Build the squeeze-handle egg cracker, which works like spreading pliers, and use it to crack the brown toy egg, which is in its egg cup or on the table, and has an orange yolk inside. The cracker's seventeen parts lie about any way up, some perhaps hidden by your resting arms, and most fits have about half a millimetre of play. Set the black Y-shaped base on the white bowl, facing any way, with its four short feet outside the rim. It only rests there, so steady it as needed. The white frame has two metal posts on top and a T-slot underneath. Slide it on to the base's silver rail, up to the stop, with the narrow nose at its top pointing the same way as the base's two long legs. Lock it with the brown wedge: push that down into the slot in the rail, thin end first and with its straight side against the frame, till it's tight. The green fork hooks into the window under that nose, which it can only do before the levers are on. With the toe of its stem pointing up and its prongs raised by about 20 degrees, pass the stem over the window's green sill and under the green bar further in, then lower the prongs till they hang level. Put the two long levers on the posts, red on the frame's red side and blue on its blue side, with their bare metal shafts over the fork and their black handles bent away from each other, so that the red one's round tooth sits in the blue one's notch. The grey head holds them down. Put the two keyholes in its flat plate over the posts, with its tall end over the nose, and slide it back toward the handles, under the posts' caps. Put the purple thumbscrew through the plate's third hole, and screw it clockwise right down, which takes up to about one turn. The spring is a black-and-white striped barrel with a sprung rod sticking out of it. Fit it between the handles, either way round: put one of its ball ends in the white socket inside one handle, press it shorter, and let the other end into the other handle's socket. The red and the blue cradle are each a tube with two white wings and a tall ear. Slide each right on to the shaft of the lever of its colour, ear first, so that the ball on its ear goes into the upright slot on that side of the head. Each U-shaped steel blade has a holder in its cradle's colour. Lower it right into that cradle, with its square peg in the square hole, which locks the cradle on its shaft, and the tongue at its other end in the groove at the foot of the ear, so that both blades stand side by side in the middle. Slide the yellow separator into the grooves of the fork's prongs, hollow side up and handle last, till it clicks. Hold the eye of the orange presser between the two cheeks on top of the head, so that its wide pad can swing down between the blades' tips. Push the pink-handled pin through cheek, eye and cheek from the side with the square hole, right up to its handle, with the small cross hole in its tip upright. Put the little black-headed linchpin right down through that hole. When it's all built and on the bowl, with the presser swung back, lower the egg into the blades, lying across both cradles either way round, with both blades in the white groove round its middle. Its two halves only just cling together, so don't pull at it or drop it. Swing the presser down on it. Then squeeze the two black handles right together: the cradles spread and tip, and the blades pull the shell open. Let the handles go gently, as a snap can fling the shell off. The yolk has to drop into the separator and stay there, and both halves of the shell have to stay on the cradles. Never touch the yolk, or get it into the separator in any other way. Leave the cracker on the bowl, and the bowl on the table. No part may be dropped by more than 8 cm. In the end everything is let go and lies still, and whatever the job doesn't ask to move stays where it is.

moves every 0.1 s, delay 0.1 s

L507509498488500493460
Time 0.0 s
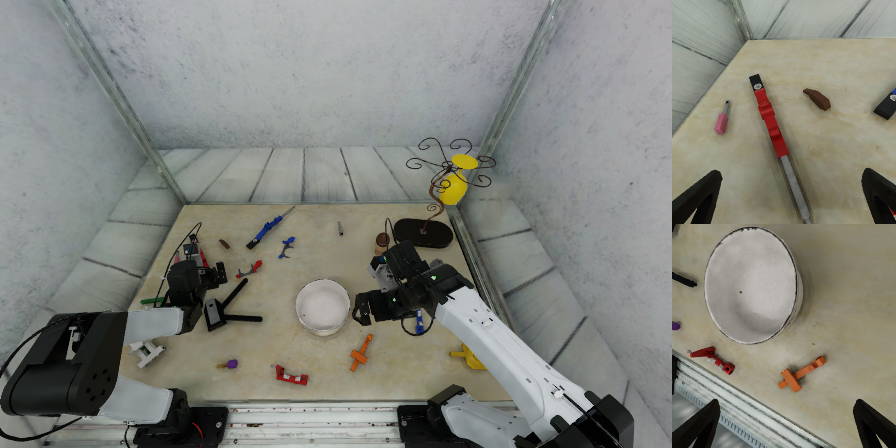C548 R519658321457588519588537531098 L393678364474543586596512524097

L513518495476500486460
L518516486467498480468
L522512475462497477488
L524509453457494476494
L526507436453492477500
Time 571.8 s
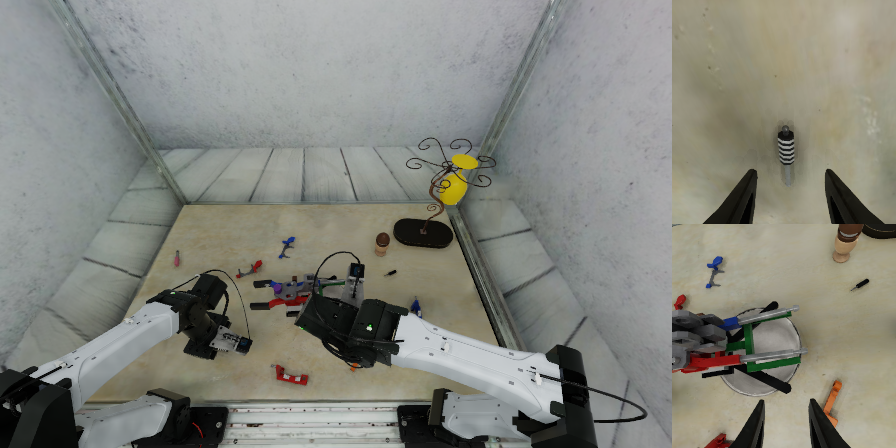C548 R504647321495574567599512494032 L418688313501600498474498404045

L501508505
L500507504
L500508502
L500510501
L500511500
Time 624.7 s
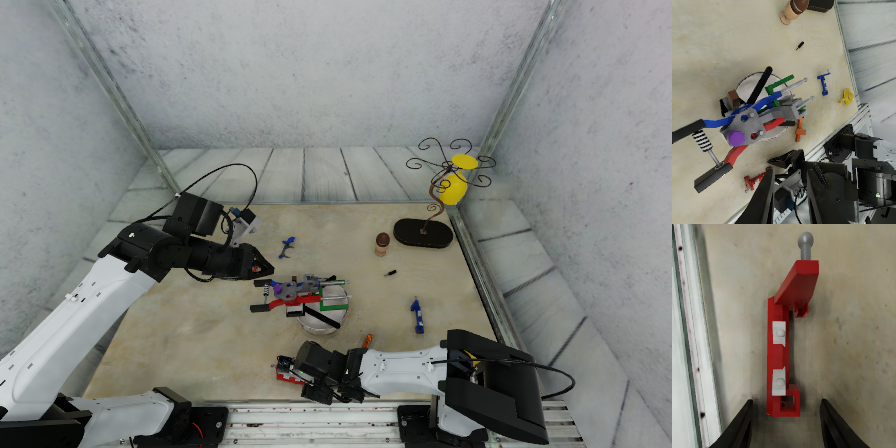C548 R478696291448585510515498599049 L459629331567571523574442466020

R498500498
R498500498
R498500498
R498500498
R498501498
R499501498
R499501498
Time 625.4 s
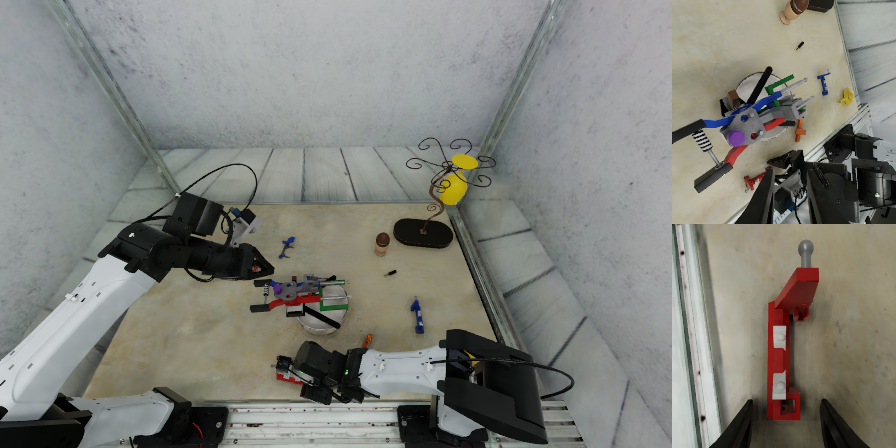C548 R477695291447584510515498599049 L459629331567571523574442466020

hold
hold
hold
R500501499499500500460
R500501499499500500460
R500500499500500500471
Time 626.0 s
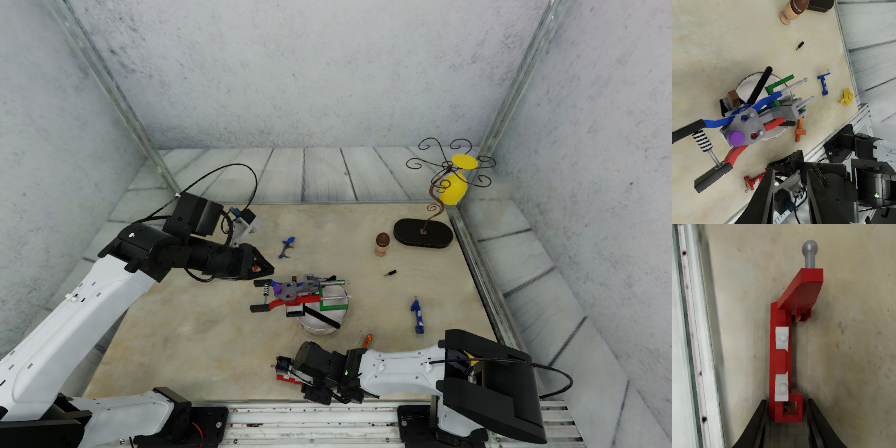C548 R477696291447584510515498599025 L459629331567571523574442466020

R501500499500500500480
R501500500500500500479
R501500500500501500479
hold
R501486500 L504503501509513502521
R501471500 L508506503518526505521
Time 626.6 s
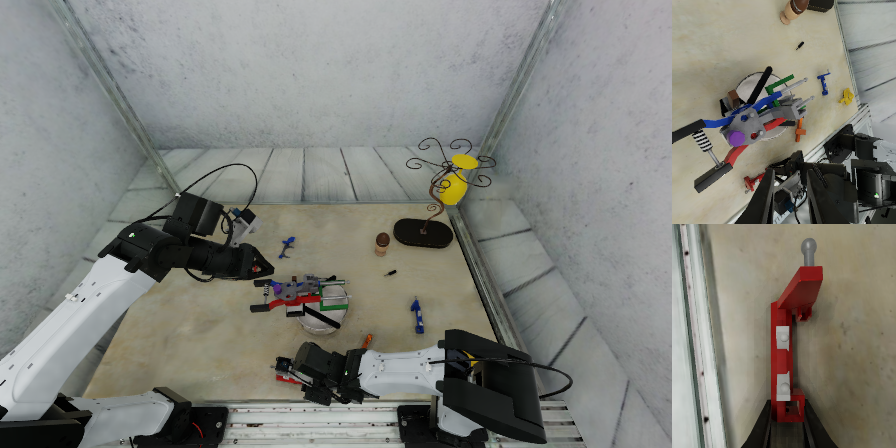C548 R477696290447584509514498599021 L459629331567571523574442465025

R504452508501497500490 L511509505526536507511
R505437516502494502490 L513509505530542508500
R516431529503488501490 L513507505533544507500
R529434537504484499490 L513505504535546506500
R544441538503482497490 L514502504536547504500
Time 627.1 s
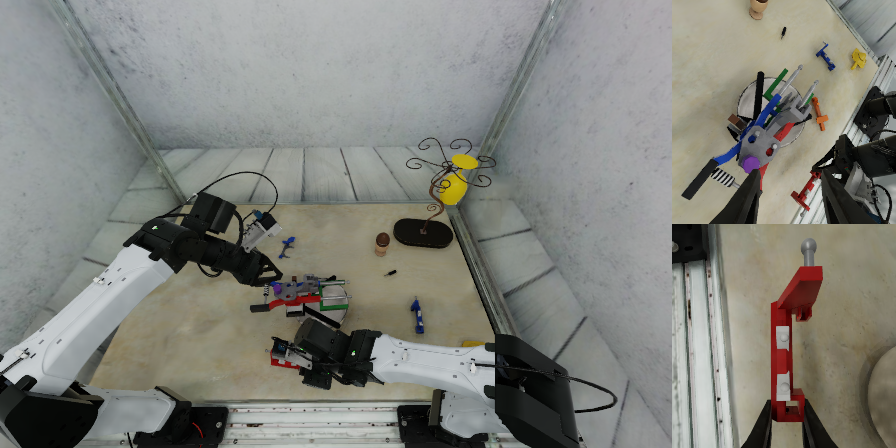C548 R477676298442581510511496599022 L462634334568572513554463425040

R552445533502480496490 L515501504537547502500
R561453529501480497490 L519503504531539500500
R565458526500481498490 L523506503525530499500
R570470523498484498490 L518502502516519498500
R571478521497486499490 L511500500509511498500
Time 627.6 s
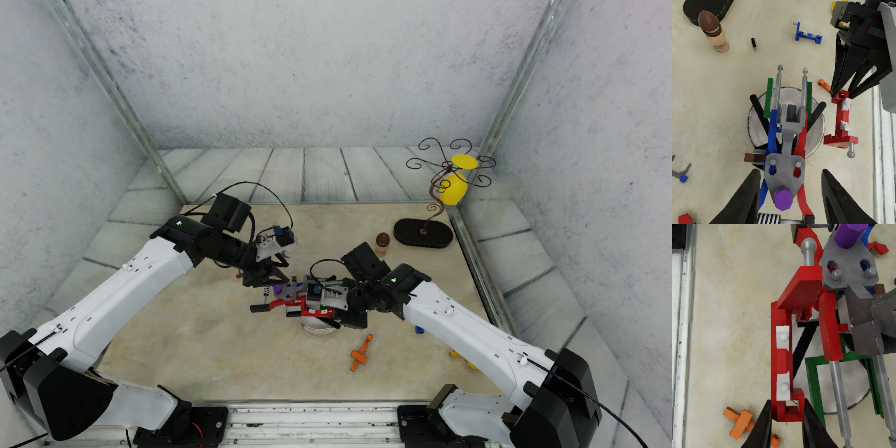C548 R498655321442581509501490599022 L468638338570572505512495401040

R570496518494488498490 L505498500504505498500
R570509516493489498490 L503498499502503499500
R566521510492489498490 L502499498
R562525507493489497490 L501499498
R537521499495489498490 L501499498
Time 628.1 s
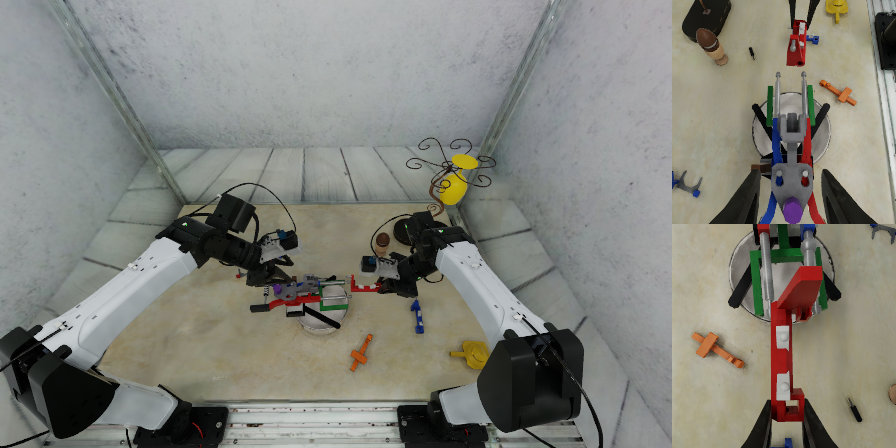C548 R528658336446584504499494600022 L470638339571571505506501400040

R515515495496490499490 L501499498
R501505491498492500490 L502499498
R499501490497495500490 L501499498
R500499490497497500490 L501499498
R500499490496498500490 L501499498
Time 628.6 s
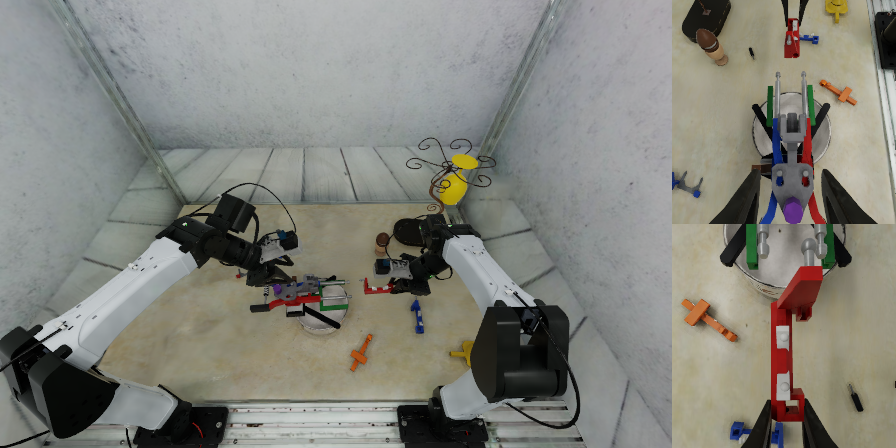C548 R535663338447585500492495600022 L470638339571571505506501400040

R500499490496498500490 L501499498
R500499490496498500490 L501499498
R500499490496499500490 L501499498
R500499490496499500490 L501499498
R500499490495499500490 L501499498
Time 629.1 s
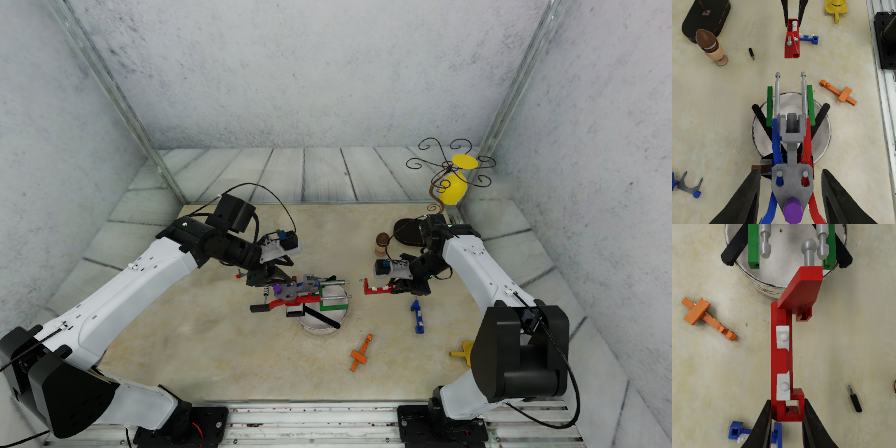C548 R535663338447585499491495599022 L470638339571571505506501400040

R500499490495499500490 L501499498
R500499490495499500490
R500499490496499500490
R500499490496499500490
R500499490496499500490
R500499490496499500490
R500499491496499500490
R500499491496500500490
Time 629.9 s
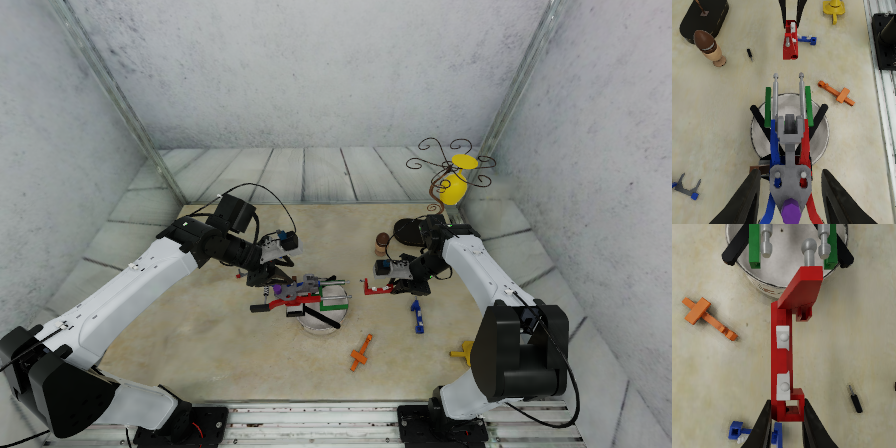C548 R535663338447585499490495599022 L470638338571570504505501400040

R500499490496500500490
R500499491496500500490
R500499491496500500490
R500499490496500500490
R500499491496500500490
R500499491496500500490
R500499490496500500490
R500499490496500500490
R500499491496500500490
R500499490496500500490
R500499490496500500490
R500499491496500500490 L508507501500501499500
R500499491496500500490 L514513501
R500499491496500500490 L518517502499502498500
R500499491496500500490 L512517502
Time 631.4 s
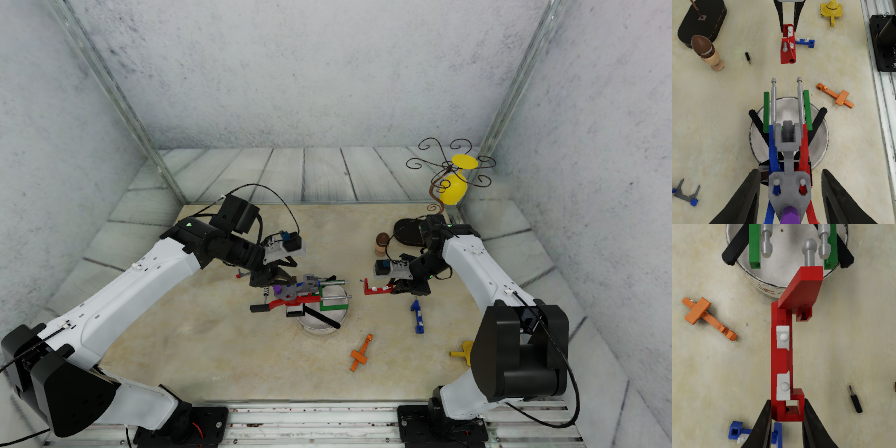C548 R535663338447585499490495599022 L473639338572570503503501400040

R500499491496500500490 L510516503
R500499491496500500490 L509514503
R500499493 L509514502
R500498496 L508515503
R500499498 L505514503
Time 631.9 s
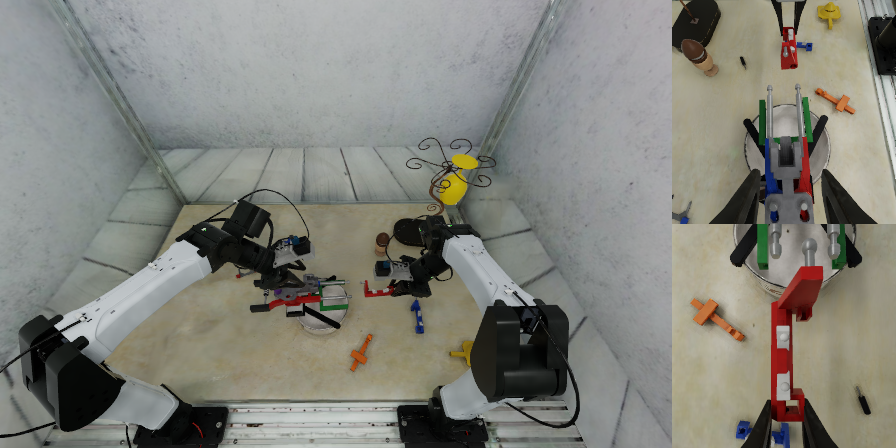C548 R535663336447585496490498599022 L477643338573569501502500400040

R500499498 L505513503
L504513502
L505515502
L503515503
L501513503
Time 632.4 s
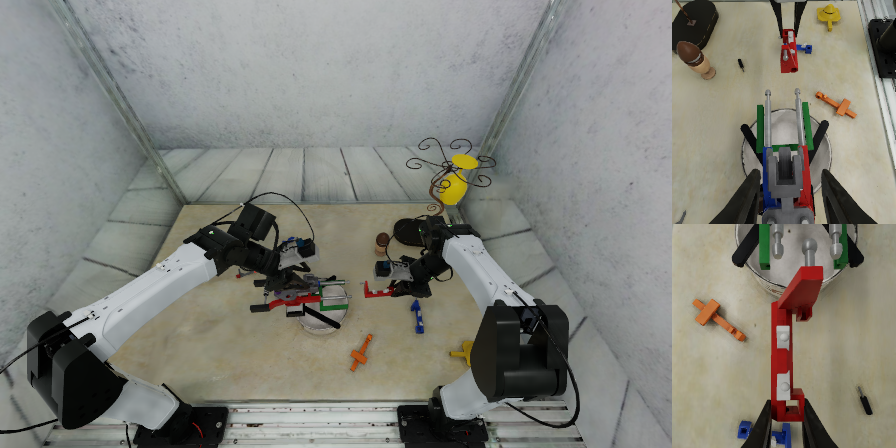C548 R535663336447585496490499599022 L480645338573568501501500400040

L499510504500498502500
L498509503500498502500
L498510503500498502500
L498509503500498502500
L498509502500498502500
L498509502500498502500
L498509502500498502500
L498509502500498502500
L497510503500498502500
L497508502500498502500
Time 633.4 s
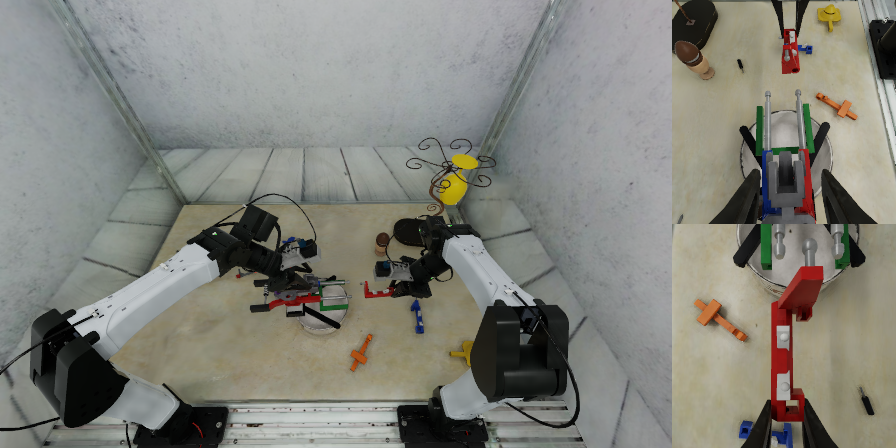C548 R535663335447585495490499599022 L481646338574568501502499400040

L498507503
L497507503
L497507503
L497507502
L497507502
L497507502
L497507502
L497507503
L498505502
L499502502
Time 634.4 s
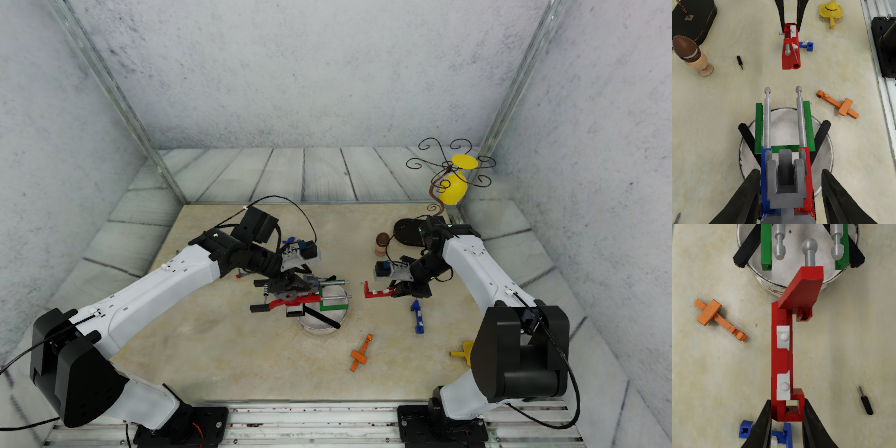C548 R535663335447585496490499599022 L480647338573568501502499400040

L499502502
L499502502
L499502501
L499502501
L499502501
L499502501
L499502501
L499502501
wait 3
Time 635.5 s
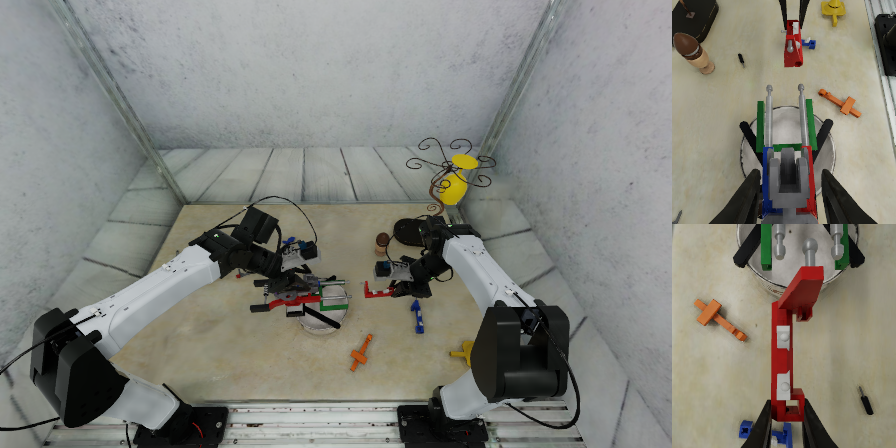C548 R535663335447585496490499599022 L480648338572569502503499400040

hold
L500500500500500500460
L500500500500500501460
L500500500500500501476
L500500500500500500476
L500500500500500500476
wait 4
R496500500
R492500499499500501490
R490500498
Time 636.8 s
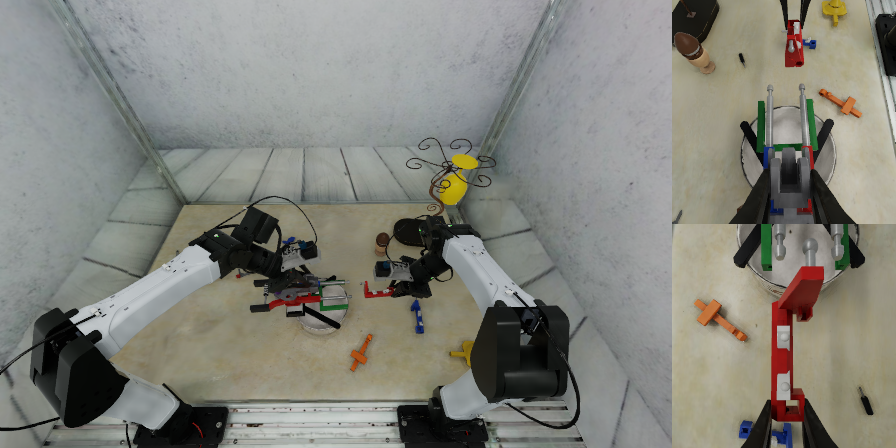C548 R535663335447585495489499599022 L480648338572569502503499400025

R490500499
R490500499
R489500500499503502490
R490500501499503502490
R493500502499503502490
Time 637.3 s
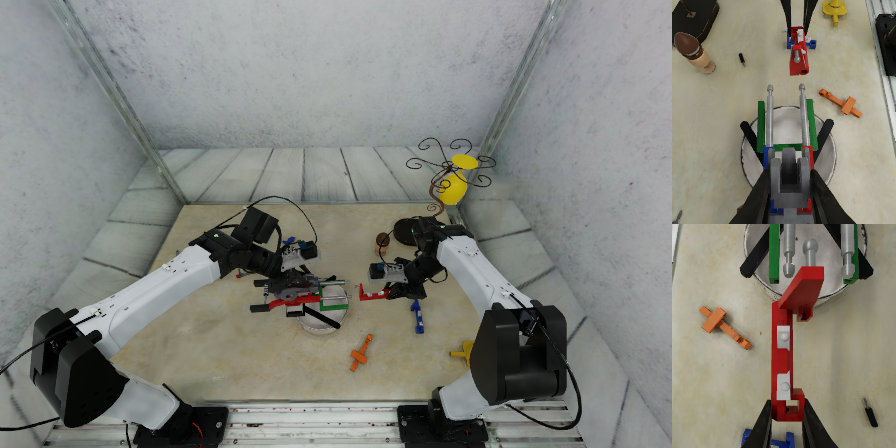C548 R532663334447585493488500599022 L480648339572569502503499400025

R495500502
R496499503
R496499502
R496500502
R497499502
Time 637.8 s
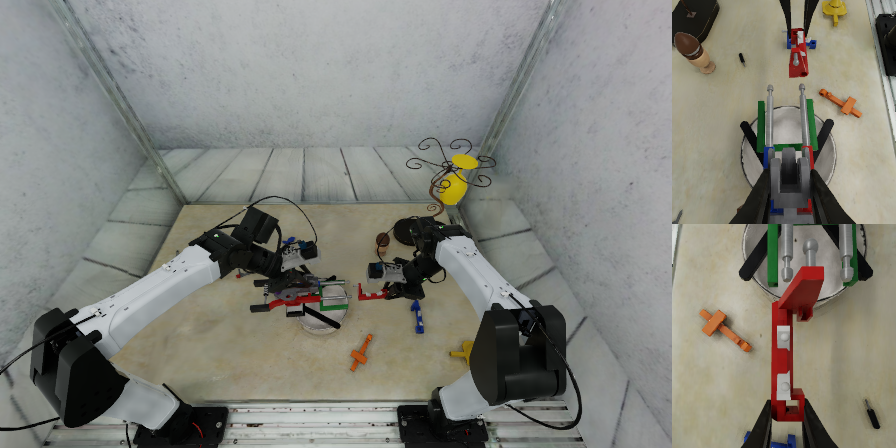C548 R531663334447585493489501599022 L480648339572569502503500400025

R497499502
R497499502
R497500502
R497499502
R497500502
R497500502
R497500502
R497500502
R498500502
R498500502
R498500501
R498500501
R498500501
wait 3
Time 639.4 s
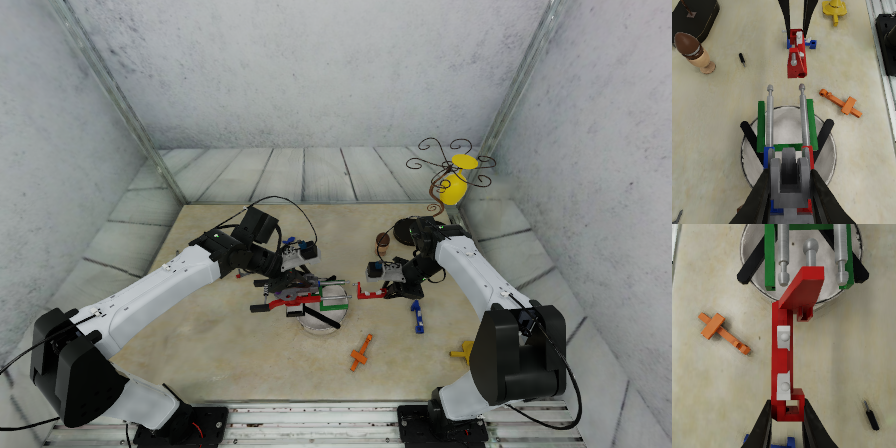C548 R530663334446584494490501600022 L480648339572569502503500400025

hold
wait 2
R497500500
R494500499501499500490
R492500499
R494499500
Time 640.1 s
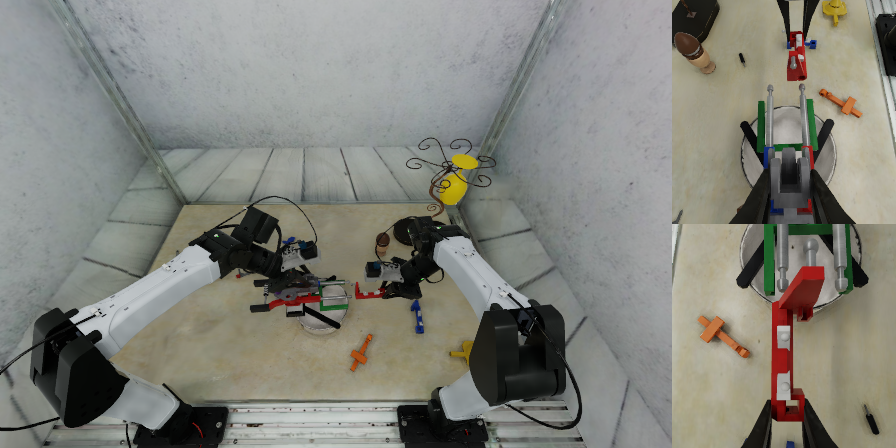C548 R529663334446584494490501599022 L480648339572569502503500400025

R498498501
R500498501
R501498501
R501498501
R501498501
R501498501
R501498501
R501498501
R501498501
R501498501
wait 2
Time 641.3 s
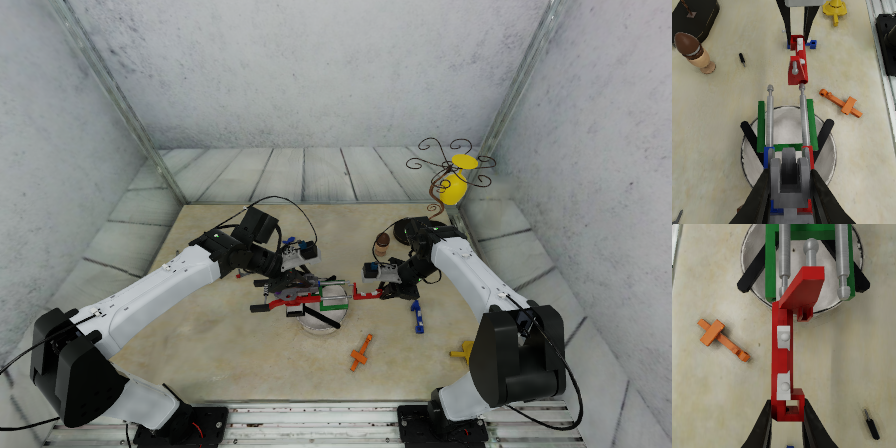C548 R528663334446584494490500599022 L480648339572569502503500400024

hold
hold
R499500500
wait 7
R499501500
R498500500
R495500500
R492500500
R493500500
R493500500
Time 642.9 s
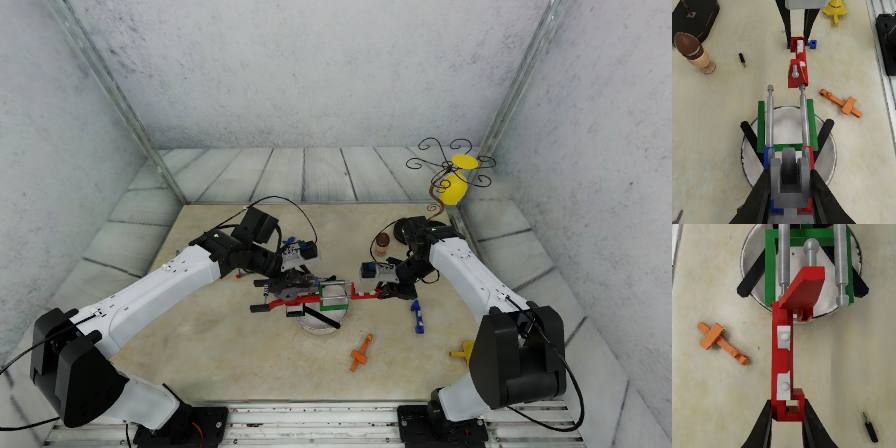C548 R526663334446584495489500599021 L480648339572569502503500400024

R493500500
R495500500
R498500500
hold
hold
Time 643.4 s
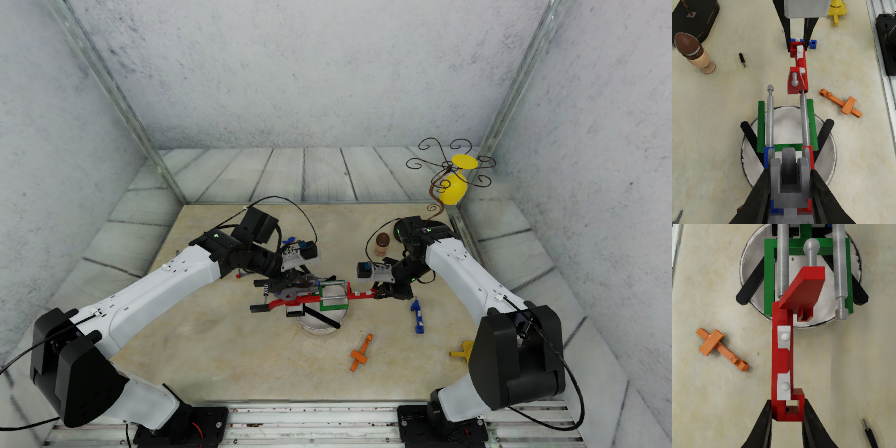C548 R524663334446584494490500599021 L480648339572569502503500400024

hold
R500501500500500499509
hold
hold
hold
hold
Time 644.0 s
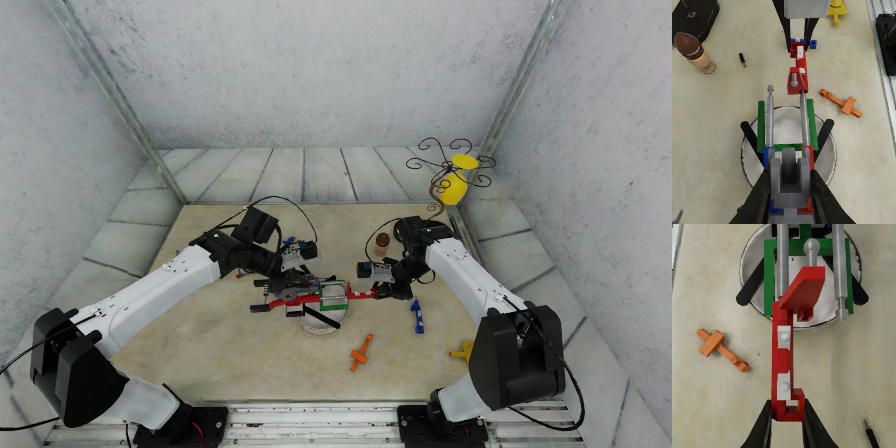C548 R523663334446584494490500599022 L480648339572569502503500400024

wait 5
R497500500
R493500499
R493500499
R493500500
R493499499
R493500499
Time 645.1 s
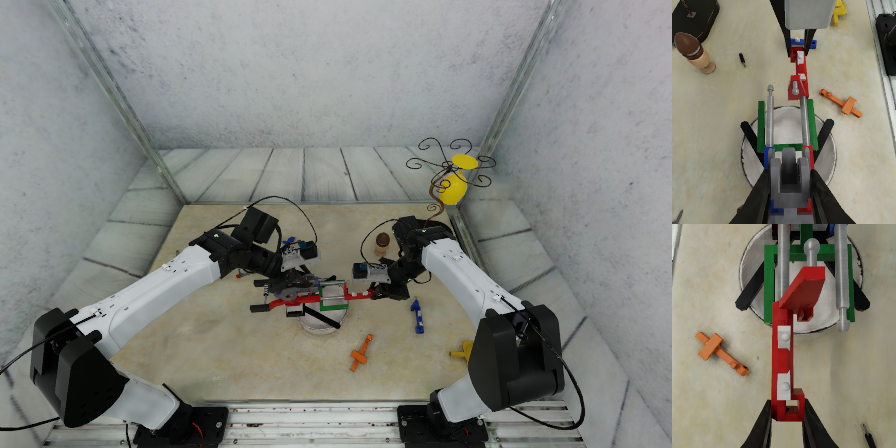C548 R521663334446584494489500599022 L480648339572569502503500400024

R492499499
R492499499
R492500499
R495500499
R497500499
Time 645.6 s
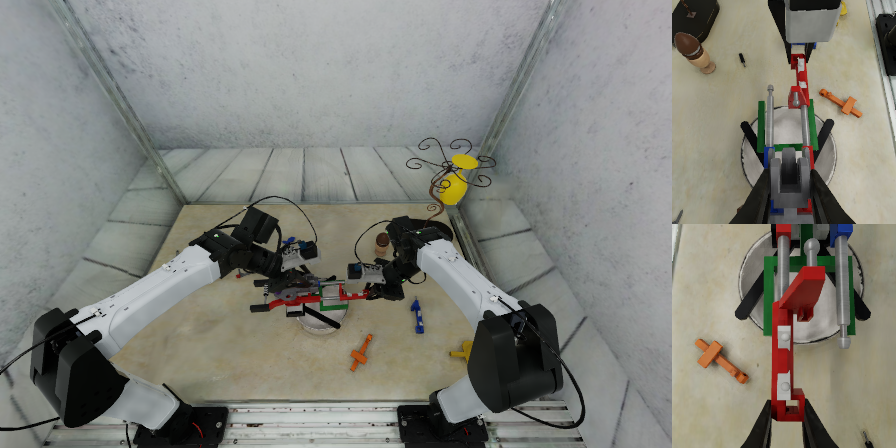C548 R518663334447584495489500599022 L480648339572569502503500400024

hold
hold
hold
hold
R496500499
R492499498
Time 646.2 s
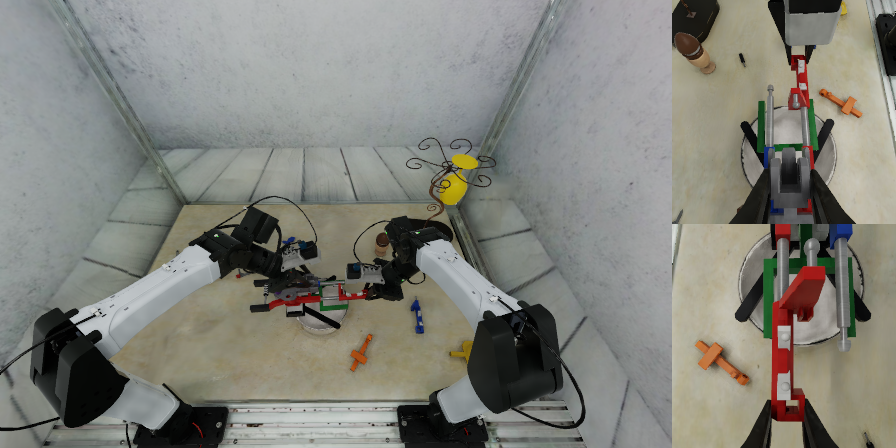C548 R518663333447584495490500599022 L480648339572569502503500400024

R490499498
R489499499
R492500499
R492499500
R492500499
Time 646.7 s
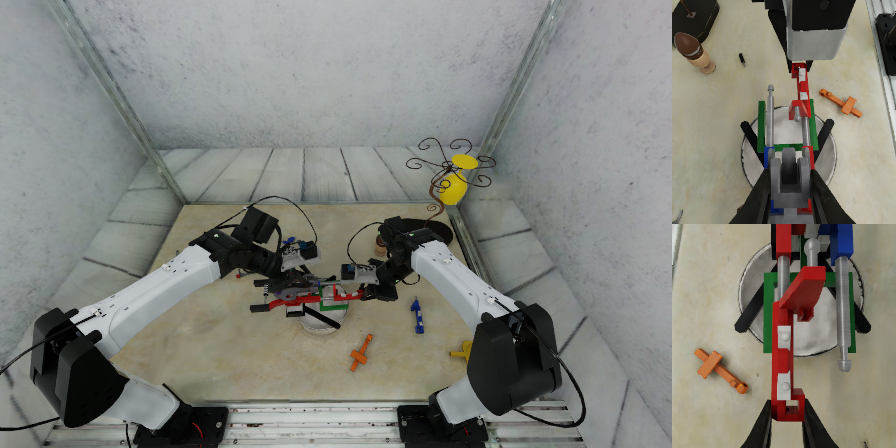C548 R514663333447584495490499599022 L480648339572569502503500400024

R492500499
R494500499
R497500499
hold
hold
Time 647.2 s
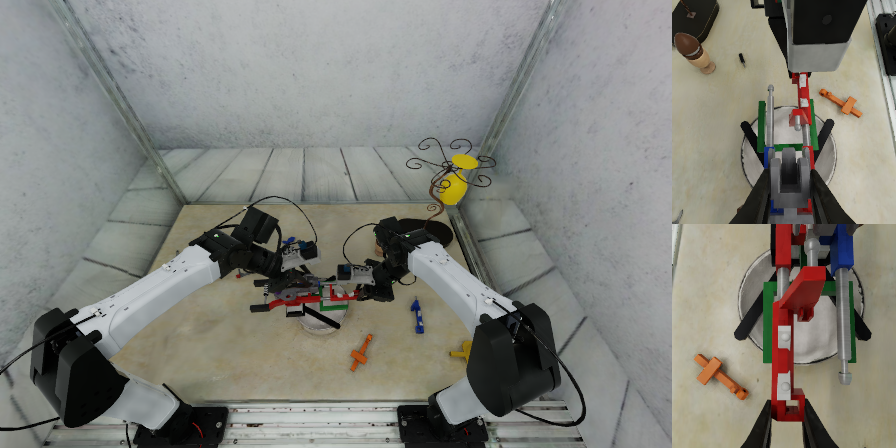C548 R512663333447584495490499599022 L480648339572569502503500400024

hold
R496500499
R493499499
R491499499
R493499500
R493499501
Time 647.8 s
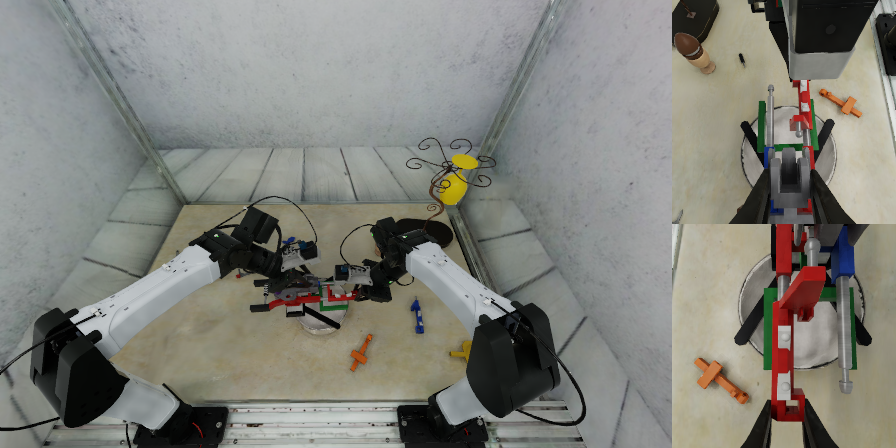C548 R510663333446584495490499599022 L480648339572569502503500400024

R492499501
R490499501
R492499501
R491499502
R490499502
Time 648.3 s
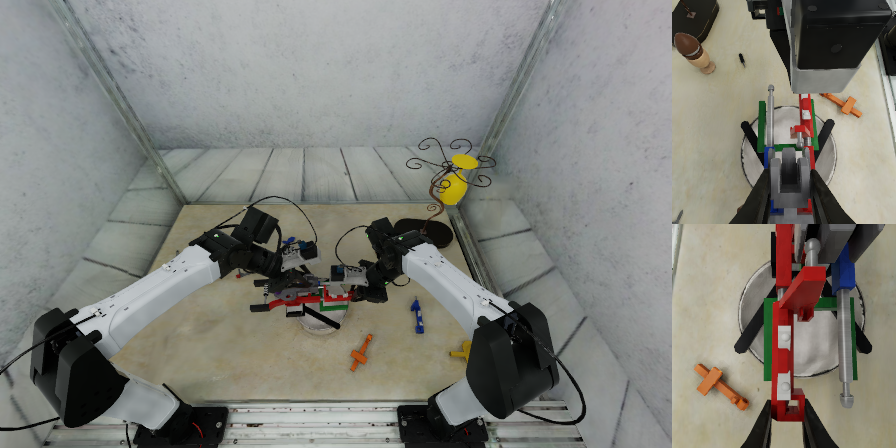C548 R508663332447584496490499600022 L480648339572569502503500400024

R489499501
R490500501
R491500501
R492500501498498501500
R492500501498498502500
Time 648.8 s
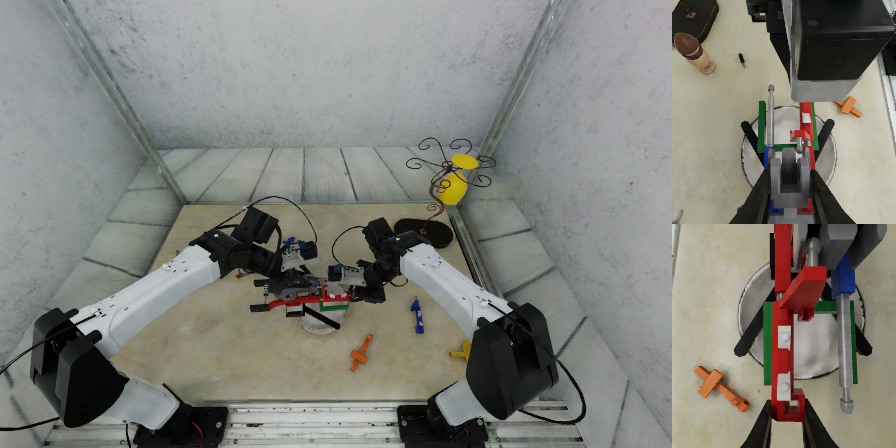C548 R507663332448585496491499600022 L480648338572569502503500400024

R492500501498498502500
R493500501498498502500
R493500501498498502500
R493500501499498502500
R493500501499498502500
R493500501499498502500
R493500501499498502500
R493500501499498502500
R493500501499498502500
R493500501
R496499501
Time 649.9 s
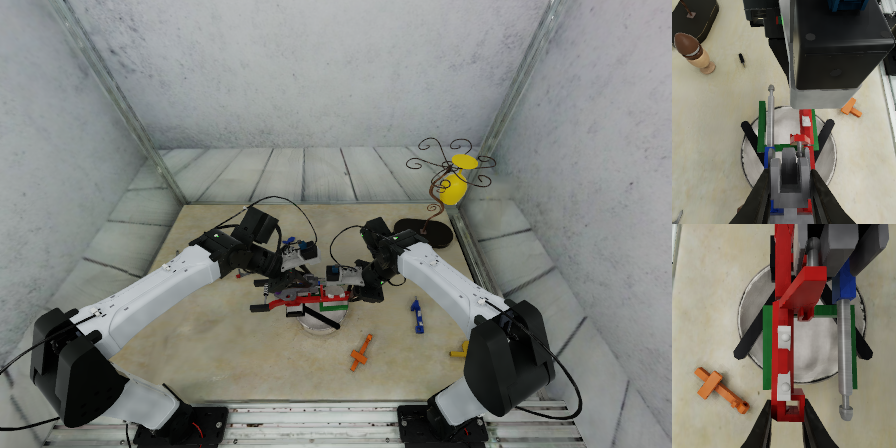C548 R506663332448585495490500600022 L480648338572569502503500400024

R498499501
R498499501
R498499501
R498499501
R498499500
R498499501
R498499501
R498499500
R498498500
R498498500
R498498500
R498498500500500502514
R498498500500500502510
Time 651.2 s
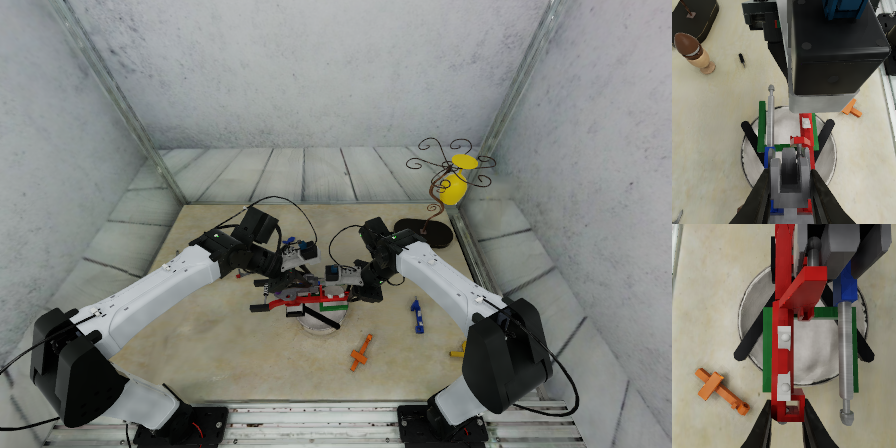C548 R505663332448585494490501599025 L480648339572569502503500400024

R500499501500500501505
R502501503
R504501504
R504502504502501497500
R505501504502501497500
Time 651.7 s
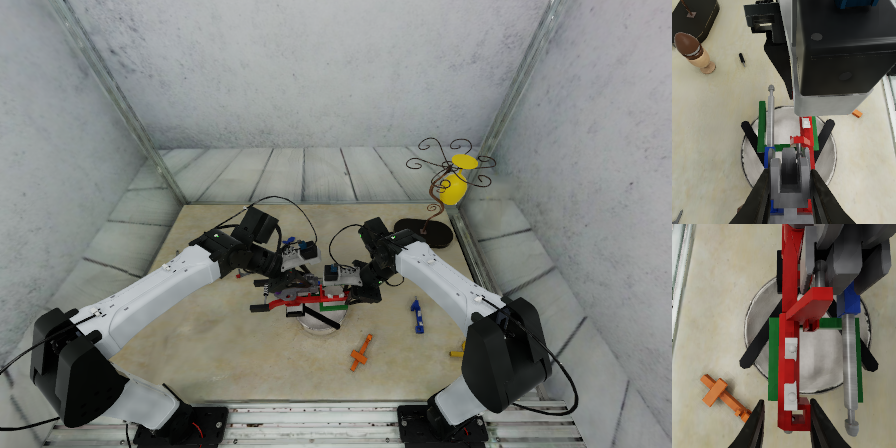C548 R504662331445583492489502599033 L480648339572569502503500400024

R505501504502501497500
R505501505502501497500
R505502504502501497500
R506502504502501497500
R506502503502501497500
R506502503502501497500
R506503503502501497500
R506502503502501497500
R506502503502501497500
R506502503502501497500
R506503503502501497500
R506503503502501497500
R506502503502501497500
R506502503502501497500
R506502503502501497500
R506502503502501497500
R506502503502501497500
R506502503501501497500
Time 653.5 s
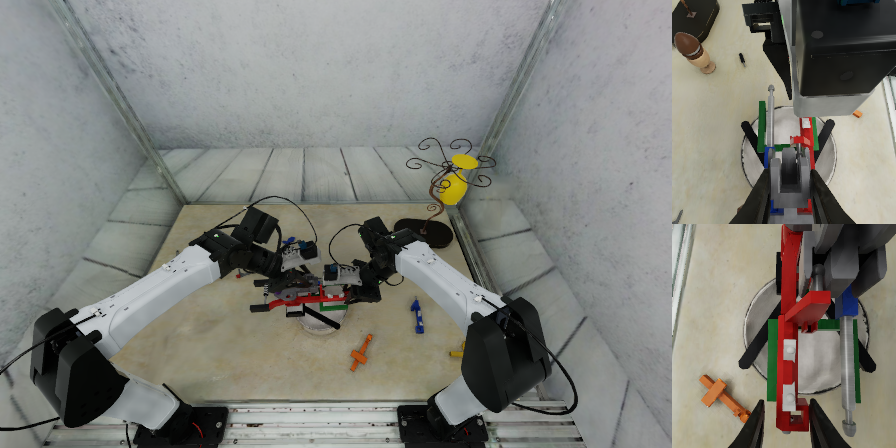C548 R504662332445583492488502599032 L480648339572569502503500400024

R505502503501501497500
R504502502
R503501501
R503501501
R502501501
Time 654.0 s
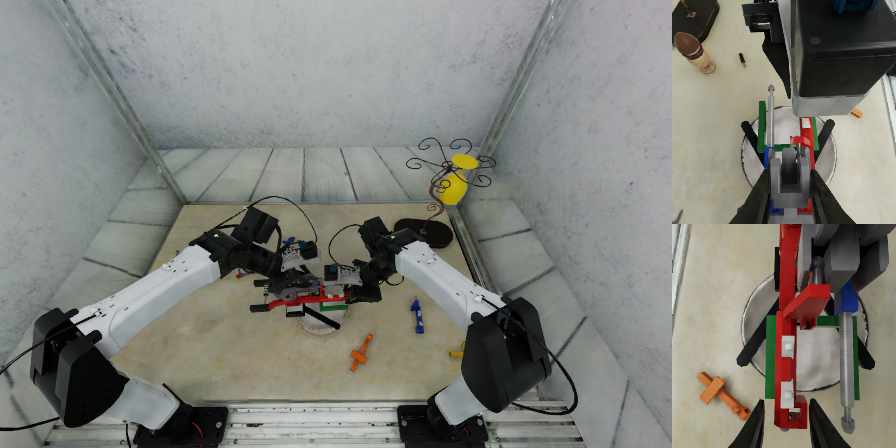C548 R504662332446584493488501599032 L480648339572569502503500400024

R502501501
R503501501
R510488502
R518476502
R527469499500504498524
R533470494499507497524
R542481480497521493512
R548489473496534490500
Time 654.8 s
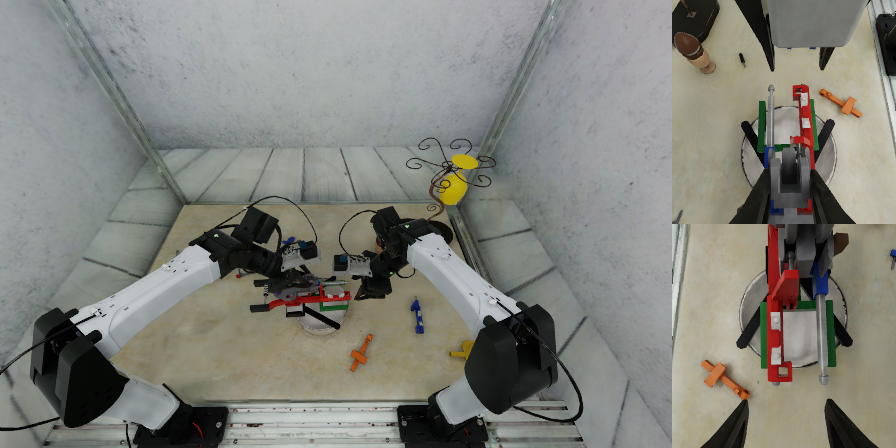C548 R511655334446584497494500600056 L480648339572569502503500400024

R554501468496545490500
R556511470495551490500
R555519475496555492500
R553522480498556493500
R551525483501557496500
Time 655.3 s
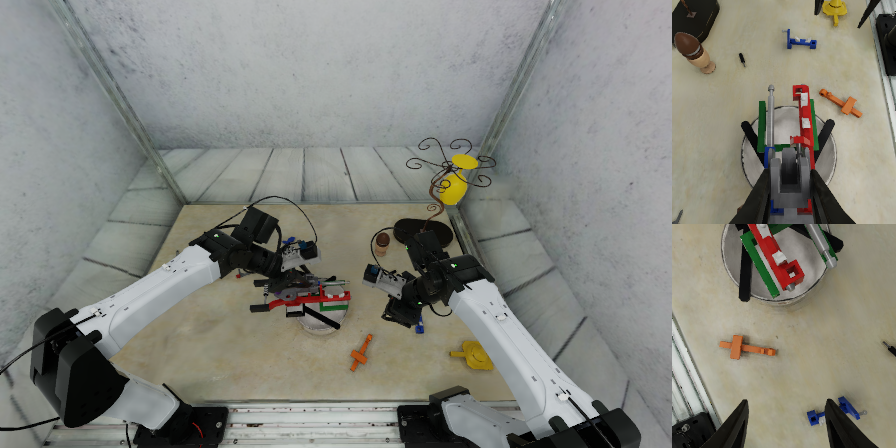C548 R530656321460590518544501590056 L480648339572569502503500400024

R550525485504558498500
R548528488506558500500
R547528490508558501500
R544530494510558503500
R542530496512558504500
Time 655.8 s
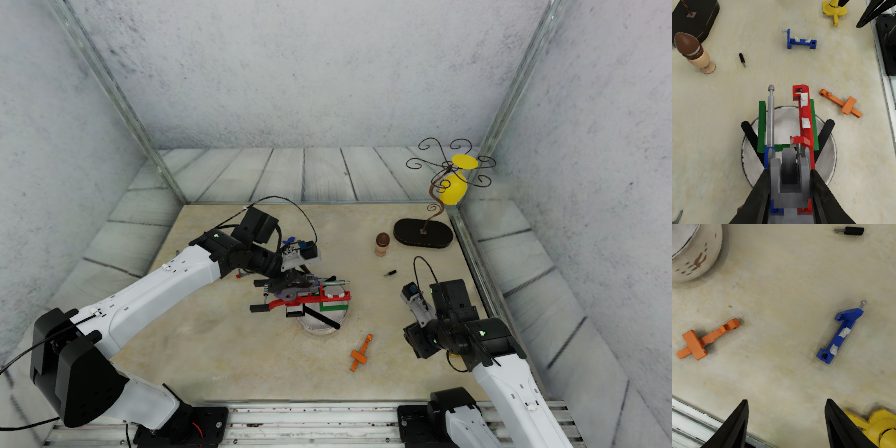C548 R548667312483590541590498543056 L480648339572569502503500400024

R534530506511544503500
R527529514509532502500
R518517517507519501500
R510505516508511500500
R506496515507507500500
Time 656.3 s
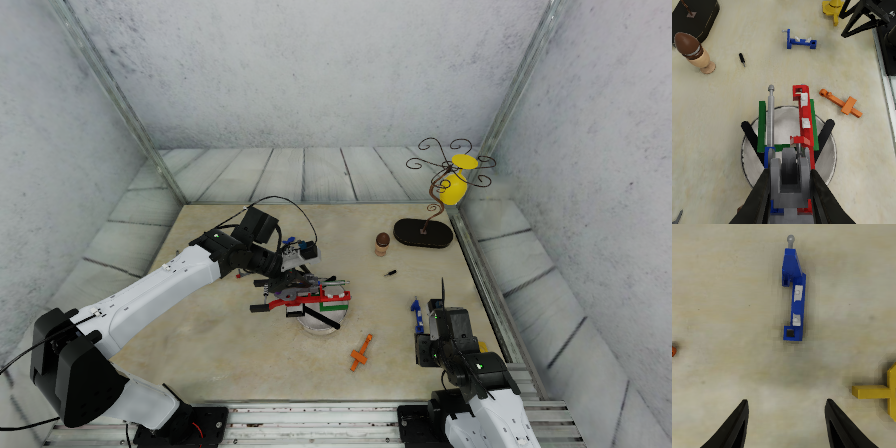C548 R558679310499587550600500502056 L480648339572569502503500400024

R505497511506505499500
R506499508504505499500
R505499507504504499500
R506499507504504499500
R505499506503504499500
